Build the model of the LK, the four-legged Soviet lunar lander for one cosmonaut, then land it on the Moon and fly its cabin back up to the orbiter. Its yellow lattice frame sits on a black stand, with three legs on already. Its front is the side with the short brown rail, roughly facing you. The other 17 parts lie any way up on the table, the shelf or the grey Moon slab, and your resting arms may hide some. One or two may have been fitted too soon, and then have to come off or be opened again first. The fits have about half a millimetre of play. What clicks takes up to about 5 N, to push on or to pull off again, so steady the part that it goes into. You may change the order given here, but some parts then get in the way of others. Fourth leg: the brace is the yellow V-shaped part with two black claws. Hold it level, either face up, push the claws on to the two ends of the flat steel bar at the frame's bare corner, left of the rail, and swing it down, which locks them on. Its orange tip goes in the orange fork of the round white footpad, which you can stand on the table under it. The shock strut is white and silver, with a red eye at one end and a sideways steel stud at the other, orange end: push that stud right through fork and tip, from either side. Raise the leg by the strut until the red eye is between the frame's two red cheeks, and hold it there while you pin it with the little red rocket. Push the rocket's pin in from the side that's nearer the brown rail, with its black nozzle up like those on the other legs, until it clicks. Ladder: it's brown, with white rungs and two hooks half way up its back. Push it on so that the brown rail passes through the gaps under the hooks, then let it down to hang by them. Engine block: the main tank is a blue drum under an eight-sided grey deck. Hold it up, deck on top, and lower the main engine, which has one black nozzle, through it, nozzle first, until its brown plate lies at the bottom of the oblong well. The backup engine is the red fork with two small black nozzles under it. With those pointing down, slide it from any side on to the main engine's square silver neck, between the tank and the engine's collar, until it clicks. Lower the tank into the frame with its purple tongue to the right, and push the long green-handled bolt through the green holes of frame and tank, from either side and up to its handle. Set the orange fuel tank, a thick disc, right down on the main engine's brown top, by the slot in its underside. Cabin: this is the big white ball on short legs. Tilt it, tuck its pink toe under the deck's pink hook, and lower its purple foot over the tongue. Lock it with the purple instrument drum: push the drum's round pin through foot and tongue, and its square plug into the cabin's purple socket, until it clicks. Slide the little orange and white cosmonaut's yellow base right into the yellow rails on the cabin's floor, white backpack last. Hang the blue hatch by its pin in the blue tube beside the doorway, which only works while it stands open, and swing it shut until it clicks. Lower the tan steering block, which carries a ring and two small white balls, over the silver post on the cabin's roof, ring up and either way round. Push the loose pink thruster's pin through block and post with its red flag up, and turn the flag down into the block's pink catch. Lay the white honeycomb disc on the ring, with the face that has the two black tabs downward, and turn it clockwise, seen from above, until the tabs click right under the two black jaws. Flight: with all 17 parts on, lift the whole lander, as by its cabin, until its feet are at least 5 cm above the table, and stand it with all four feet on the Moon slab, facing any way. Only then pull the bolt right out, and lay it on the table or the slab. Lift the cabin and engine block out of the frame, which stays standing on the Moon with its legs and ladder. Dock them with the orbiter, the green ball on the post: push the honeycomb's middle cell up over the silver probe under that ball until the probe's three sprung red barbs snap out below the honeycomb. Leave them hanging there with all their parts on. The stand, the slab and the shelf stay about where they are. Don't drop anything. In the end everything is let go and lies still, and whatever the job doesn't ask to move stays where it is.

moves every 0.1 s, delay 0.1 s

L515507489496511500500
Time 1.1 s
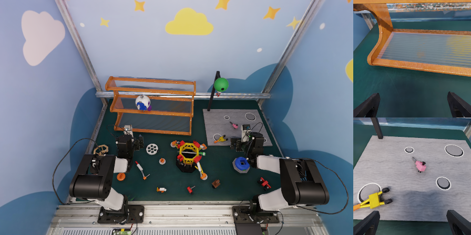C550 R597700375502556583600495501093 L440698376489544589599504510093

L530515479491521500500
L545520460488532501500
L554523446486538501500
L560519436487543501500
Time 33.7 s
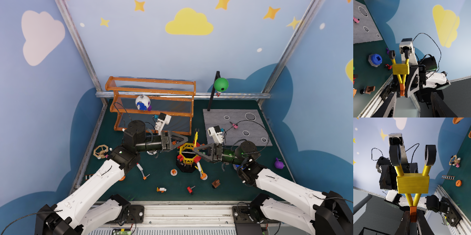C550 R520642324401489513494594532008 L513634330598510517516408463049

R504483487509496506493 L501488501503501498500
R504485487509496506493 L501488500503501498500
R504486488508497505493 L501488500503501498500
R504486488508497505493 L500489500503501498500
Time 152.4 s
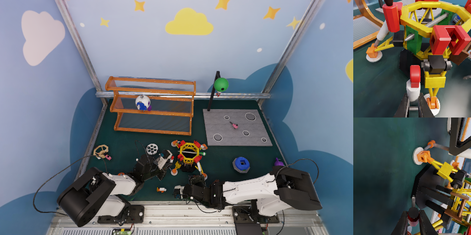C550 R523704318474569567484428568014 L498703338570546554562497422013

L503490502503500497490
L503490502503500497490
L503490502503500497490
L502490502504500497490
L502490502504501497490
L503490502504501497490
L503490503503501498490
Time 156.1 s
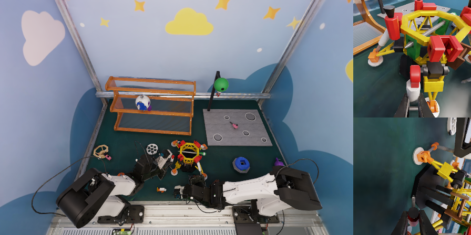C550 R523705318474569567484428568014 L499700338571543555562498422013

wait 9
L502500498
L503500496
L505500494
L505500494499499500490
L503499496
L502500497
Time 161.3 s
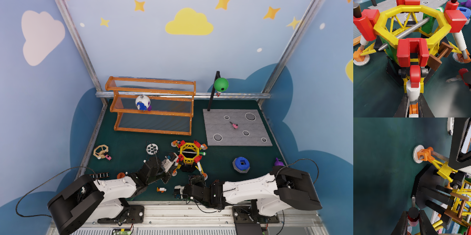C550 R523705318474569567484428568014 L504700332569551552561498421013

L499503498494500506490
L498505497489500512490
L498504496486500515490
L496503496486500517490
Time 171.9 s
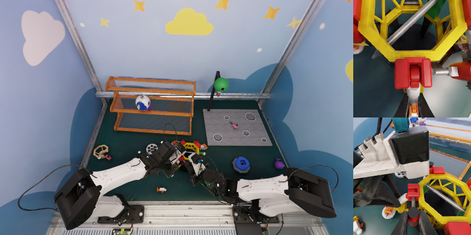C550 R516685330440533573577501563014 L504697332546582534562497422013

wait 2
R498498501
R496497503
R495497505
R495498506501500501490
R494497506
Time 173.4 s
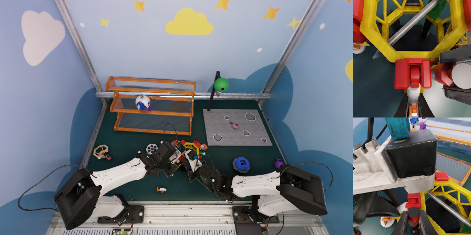C550 R513685334440533573578500563014 L504697333546582535563498422013

R497493503 L500501497
R497493503 L500501497
R497493503 L500501498
R497493503 L500501498
R497493503 L500501498
R497494502 L501501497
R499494501 L500501497
R500494500 L500501497
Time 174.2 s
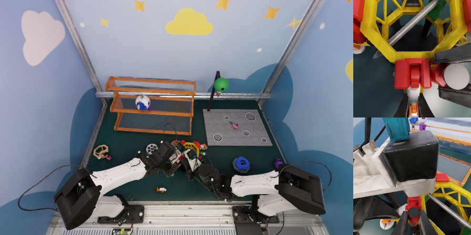C550 R512684335441533573578500563014 L504697333546582535563498422013

R499494500 L500501497
R500494500 L500501497
R500494500 L500501497
R500494500 L500501497
R499494500 L500501498
R500494500 L500501497
R500494500 L500501498
R500494500 L500501498
R500496500 L500501498
R500498500501500501490 L500501498
R500499500 L500501498
R500500500 L500501498
R500500500501501501519 L500501498499500500519
R500500500500501501519 L500501498499500500519
R501501499500501500516 L500501498499500500516
R504508498 L498500501
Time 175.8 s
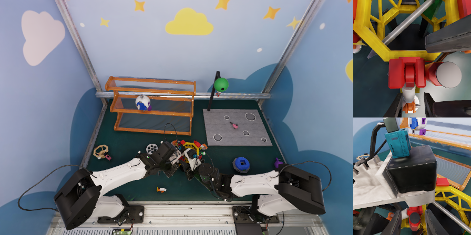C550 R511681336439529574578502563032 L505697331547582532561495421030

R506513497498501495500 L497500503
R506514497498500495500 L497500504502498501500
R506514497498500495500 L497500504502498501500
R506514497498500495500 L497500504502498501500
R506514497498500495500 L497500504502498501500
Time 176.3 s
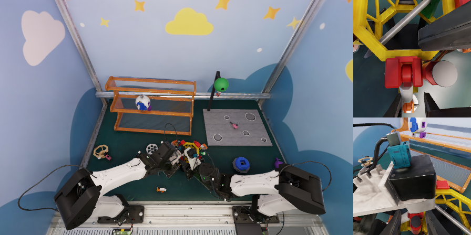C550 R511681336439528574578503563032 L505697331548582532561495421030

R506515497498500495500 L497500504502498501500
R506514497498500495500 L497500504502498501500
R506514497498501495500 L497500504
R506515497498500495500 L498500503
R506515497498500495500 L498500503
R506514497498500495500 L499500502
R506515497498500495500
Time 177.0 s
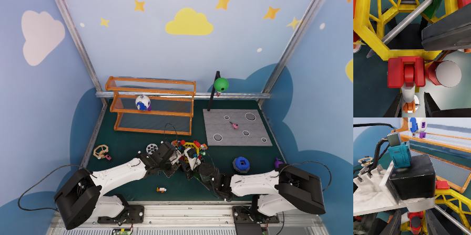C550 R511681336439528574578503563032 L504697332547582533562496422030

R506515497498500495500
R506515497498500495500
R506514497498500495500
R510517494497501493500 L495499497499500502500
R514519492497502492500 L490498492498500503500
R519522485496500489500 L488492490498500503500
R522522480495498487500 L487487490498500502500
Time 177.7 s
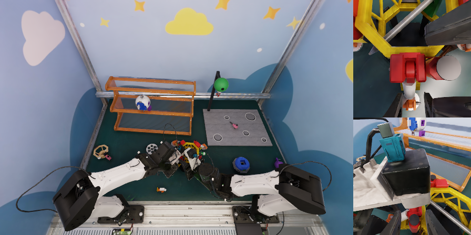C550 R513682335441531575579501562032 L503696331546582533562497422031

R523518477494495484500 L490484492499500501500
R523516477494492482500 L493481495500500500500
R525517480492489477500 L497485498
R525519481491486473500 L500489500
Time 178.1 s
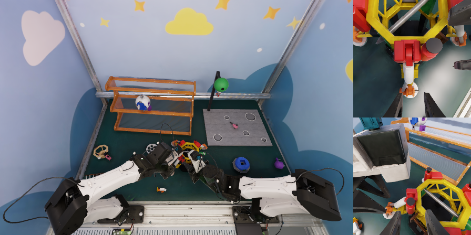C550 R518681330440537571575496566032 L500692328546582534562497422031

R522512483489481472500 L501494501
R518502484489477472500 L501495501
R517491489488474478500 L501494501
R517486493486472484500 L502494501
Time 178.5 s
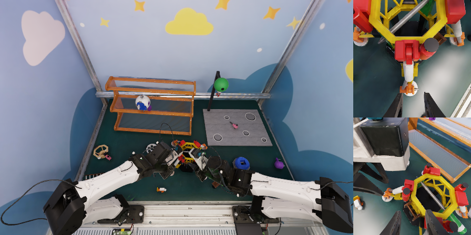C550 R522675331438552559563488577032 L500692328546582533562497422031

R521494495484472490500 L502494502
R522501492482472495500 L502494502
R522512488481472500500 L502494502
R521517487479472504500 L502494502
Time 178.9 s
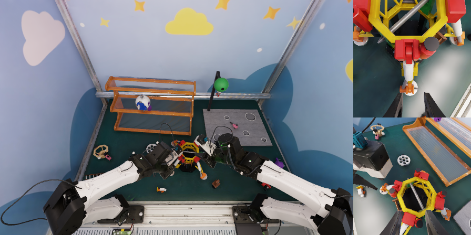C550 R531669338432559543550494586032 L500692328546582533562497422031

R519521484478472508500 L502494502
R518519481478471511500 L502494502
R519518481477473514500 L502494502
R521516483475475516500 L502494502
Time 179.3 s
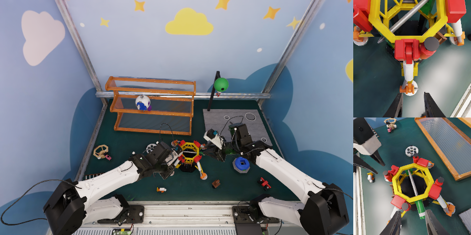C550 R540676342423561520535514593032 L500692328546582533562497422031

R519514492476479518494 L502494502
R516512498476483519494 L502494502
R507512503479488517495 L502494502
R500512506481492515500 L502494502
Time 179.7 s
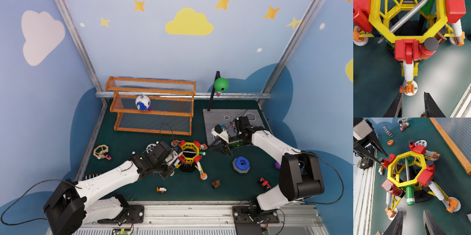C550 R548683350415552499520534592027 L500691328546582533562497422031

R491507492485494511500 L502496501
R486502481487495508500
R488496476489496506500
R490496477489497506500
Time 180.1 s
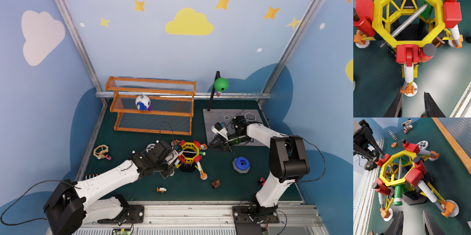C550 R547686352412548493514539591026 L500690329546582534562497422031

R493496479489498505500
R495497480489498505500
R495497480490498504500
R495498480490498504500
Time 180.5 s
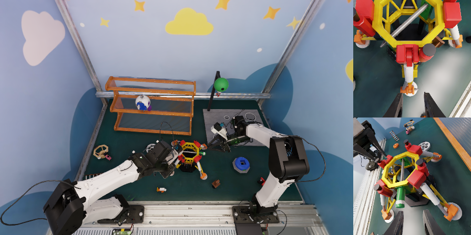C550 R547686352412547493513539591026 L500690329546582534562497422031

R495498480489498504500
R495498480489498504500
R495498480489499504500
R495498480489499504500
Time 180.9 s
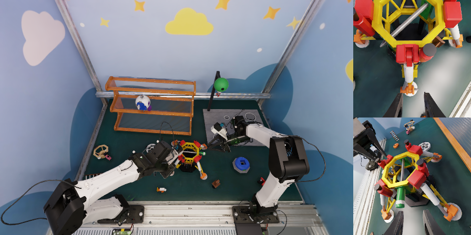C550 R547686352412547493513539591026 L500690329546582533562497422031

R495498480489499504500
R495497481489499504500
R495496481489499504500
R495497481489499504500
R495497481489499504500
R495497481489499504500
R495497481489499504500
R495497481489499504500
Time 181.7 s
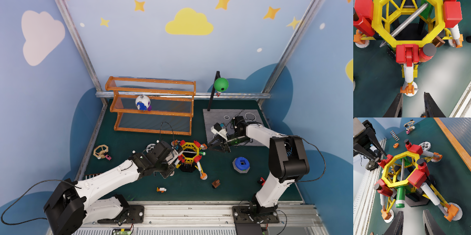C550 R546686351411546493513539591026 L500690329546582533562497422031

R496497482490499503500
R497497486492499502500
R499497491494499501500
R499497494496500500500
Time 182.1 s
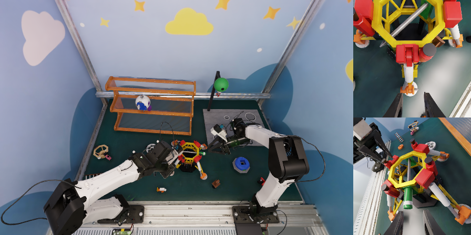C550 R545686348410543489511545589026 L500690329546582533562497422031

R499498495497500500500
R500498496
R500498496
R500498497
R500498497
R500498497
R500498497
R500498497
R500498497
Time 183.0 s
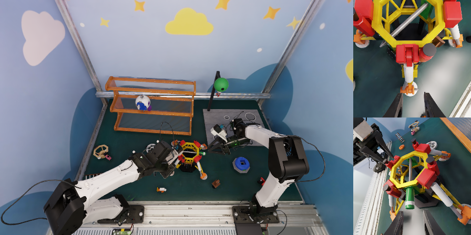C550 R545686348410543488511546588026 L500690329546582533562497422031

R500498497
R500498498
R500498499
hold
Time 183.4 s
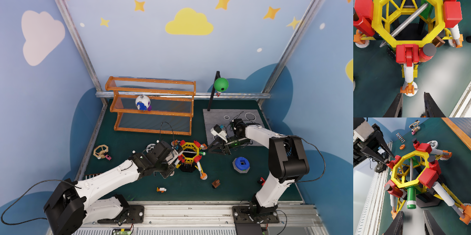C550 R545686347410543488511548587026 L500690329546582533562497422031

hold
hold
R494501501
R489504502
R485506501
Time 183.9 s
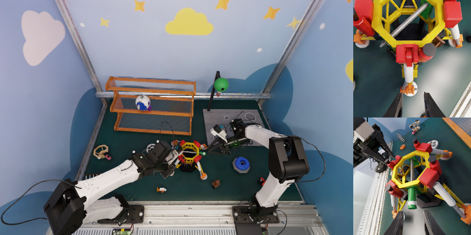C550 R544686347410543487510548587026 L500690329546582533562497422031

R484508501
R485507503502502500500
R487506505503502500500
R489504506504502500500
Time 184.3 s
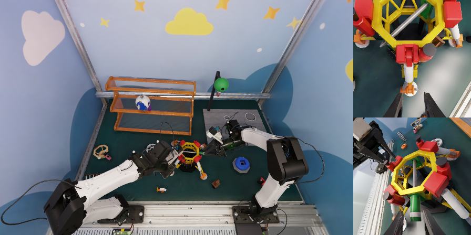C550 R539688345411542486510550586026 L500690329546582533562497422031

R491505506503502500500
R492505504503501500500
R493506503
R493505502
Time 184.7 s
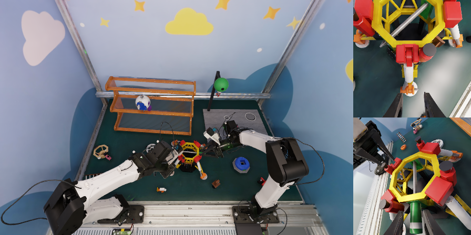C550 R536689344410542486510550586026 L500690329546582533562497422031

R495504503
R497502504503500499500
R499502505503500499500
R499502504503500499500
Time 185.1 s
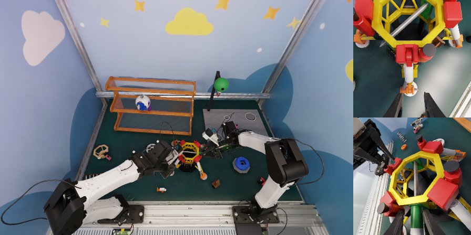C550 R535690344410542486510550586026 L500690329546582533562497422031

R499502505503500499500
R499502505503500499500
R499502505503500499500
R499502505503500499500
R499502505503500499500
R499502505503500499500
R499502505503500499500
R499502505503500499500
R499502505503500499500
R500502504
R500502504
R500502504
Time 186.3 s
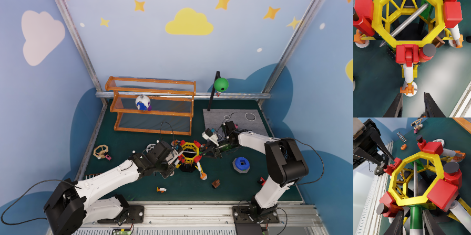C550 R535690344410542486510550586026 L500690329546582533562497422031

R500502504
R500502504
R500502504
R500502503
R500501503
R501501503
R501501502
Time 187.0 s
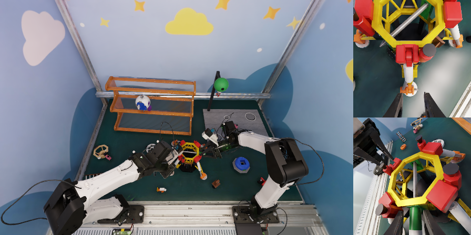C550 R535690345411543487510548587026 L500690329546582533562497422031

R501501502
R501502502
R501502502
R501502502
R501502502
R501502502
R501502501
R501502501
R501502501
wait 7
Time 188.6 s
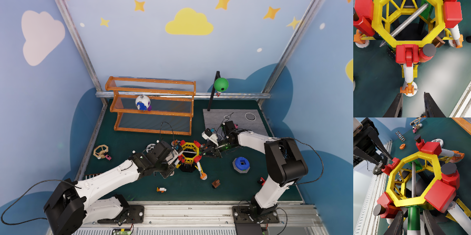C550 R535690345411543487510548587026 L500690329546582533562497422031

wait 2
R500500500500500500479
R500500500500500500479
R500499500500500500490
R500499500500500500490
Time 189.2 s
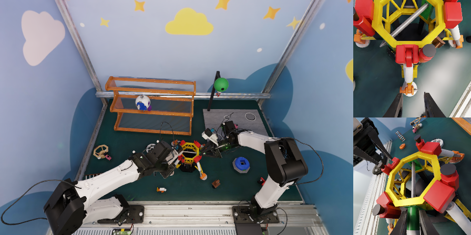C550 R535690345411543487510548587016 L500690329546582533562497422031

R500499500500500500490
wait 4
R505500498
R509501496
R513501496500499500490
R516500495
R517500495
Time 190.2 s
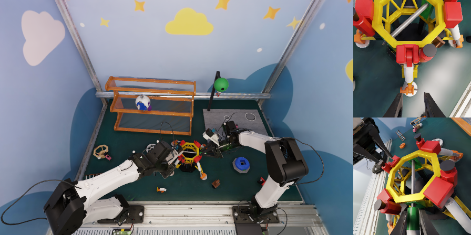C550 R538690345411544487510547588016 L500690329546582533562497422031

R517501495
R512501495
R511500495
R510500495
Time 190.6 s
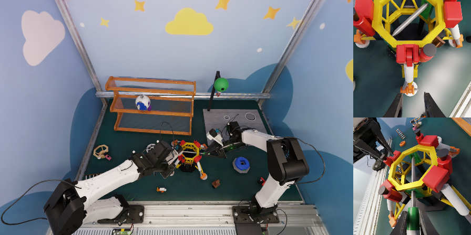C550 R542690344411544487509546588016 L500690329546582533562497422031

R510501495
R510501496497501500490
R511500497497501500490
R511500498497501500490
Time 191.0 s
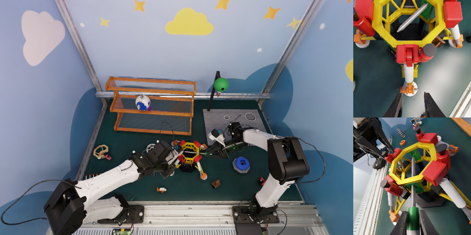C550 R544690344411544487510546588016 L500690329546582533562497422031

R508500498497501500490
R505500498
R504500498
R503500498
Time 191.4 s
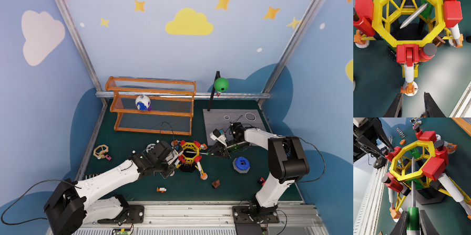C550 R546690344411544487510546588016 L500690329546582533562497422031

R503500498
R502500498
R503500498
R503500498
R502500498
R502500498497501500490
R502500498497501500490
R502500498497501500490
R502500498497501501490
R502500498
R502500498
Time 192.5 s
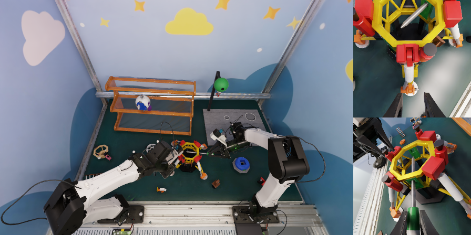C550 R546690344411544487510546588016 L500690329546582533562497422031

R506500496
R511501494498500501490
R514501494
R515501494
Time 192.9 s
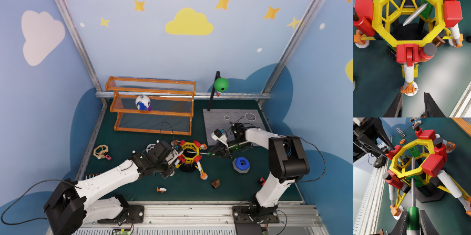C550 R548691344411544487510546588016 L500690329546582533562497422031

R515501494
R515501493
R515500494497499500490
R515500493497499500490
